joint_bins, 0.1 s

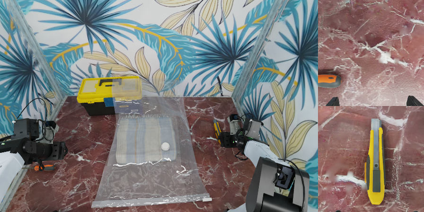R joints -23 87 48 -11 -16 -18, 380 -399 90, 67 4 -75, 5 -100 -1, 66. L joints 16 64 52 -50 6 10, 266 356 146, 46 2 -89, 6 -100 1, 66. Camera -79 -59 798, 68 -1 -73, 0 -100 1

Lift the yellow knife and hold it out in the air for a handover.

128 131 127 134 127 127 184 125 125 123 134 119 113 182
